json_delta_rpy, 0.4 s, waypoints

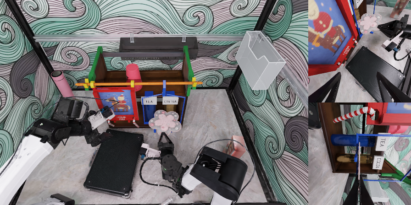R 294 -94 159, 100 8 -1, 1 2 100, 3. L 268 145 264, 45 -52 -73, -86 -48 -18, 80. Camera -127 -54 880, 65 0 -76, -1 -100 -1

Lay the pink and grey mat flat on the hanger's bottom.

{"right": {"position": {"x": 2.0, "y": 9.4, "z": -2.8}, "rotation": {"roll": 1.6, "pitch": -1.3, "yaw": 1.5}, "grip": 0.00}, "left": {"position": {"x": 0.2, "y": -0.1, "z": 0.2}}}
